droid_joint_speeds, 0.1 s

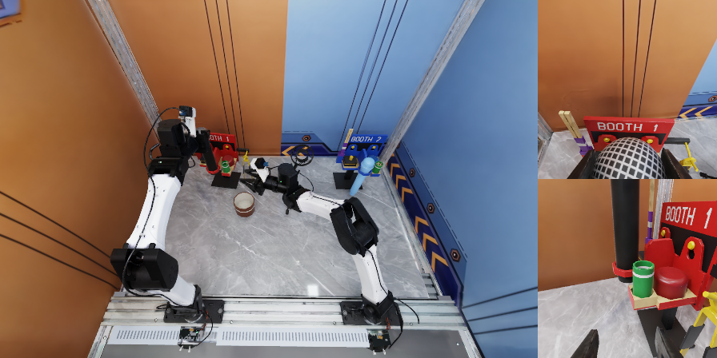R joints 37 127 89 34 -33 -2, 442 144 209, 34 94 -6, 94 -35 0, 46. L joints 0 90 96 -22 7 0, 488 289 392, 95 -12 -28, -12 -99 2, 52. Camera -122 41 892, 63 1 -78, 1 -100 -1

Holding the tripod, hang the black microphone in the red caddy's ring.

[0.00, 0.00, 0.00, 0.00, 0.00, 0.00, 0.51, -0.05, 0.01, -0.02, 0.01, -0.07, 0.05, 0.89]
